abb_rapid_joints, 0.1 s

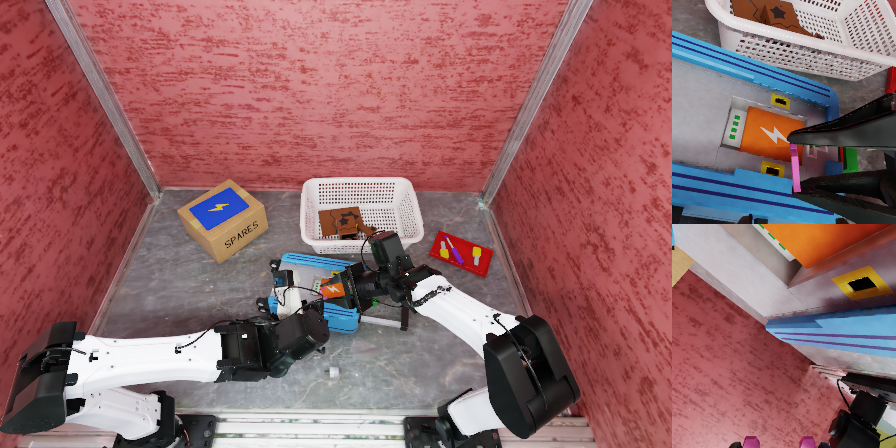R joints 28 83 50 -16 -44 101, 262 -35 163, 10 84 -54, -79 -26 -56, 29. L joints -73 79 53 -19 -44 -63, 214 -1 196, 82 -28 -51, -7 -92 40, 32. Camera -135 -45 882, 64 -1 -77, 1 -100 1
T_ROB_R: MoveAbsJ [27.9,82.8,50.4,-15.6,-44.5,101.2], vmax, fine, tool0;
T_ROB_R: g_MoveTo 28.9;
T_ROB_L: MoveAbsJ [-72.8,79.2,53.2,-19.1,-44.3,-62.8], vmax, fine, tool0;
T_ROB_L: g_MoveTo 32.1;

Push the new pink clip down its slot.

T_ROB_R: g_MoveTo 23.3;
T_ROB_L: MoveAbsJ [-73.8,81.9,55.1,-20.5,-46.9,-67.3], vmax, fine, tool0;
T_ROB_L: g_MoveTo 30.8;
